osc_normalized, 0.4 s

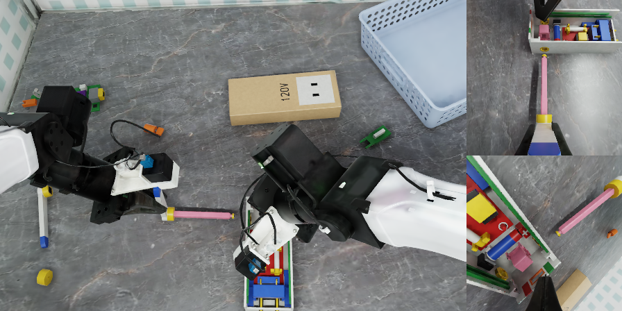R 250 25 74, 28 43 -86, 41 75 51, 0. L 245 193 92, 1 -62 -78, -100 -2 1, 16. Camera -1 5 713, 47 11 -88, 6 -99 -9

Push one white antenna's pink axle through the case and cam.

[0.003, -0.001, 0.002, 0.001, 0.002, -0.006, 1.00, 0.000, 0.000, 0.000, 0.000, 0.000, 0.000, 0.80]
